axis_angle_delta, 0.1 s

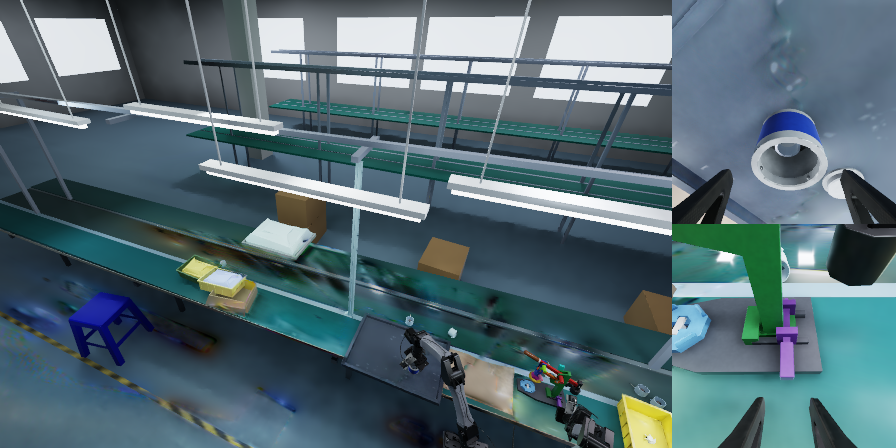R 309 -277 54, 82 -8 -57, -9 -100 0, 37. L 330 482 77, 3 -4 -100, 65 76 -1, 87. Camera -861 589 1754, 80 25 -54, 30 -95 0

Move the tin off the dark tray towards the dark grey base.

right position: 0.0 0.0 0.0; gripper: 3.8
left position: -0.3 0.4 1.4; rotation: 0.96 0.06 0.26 1.9; gripper: 8.8
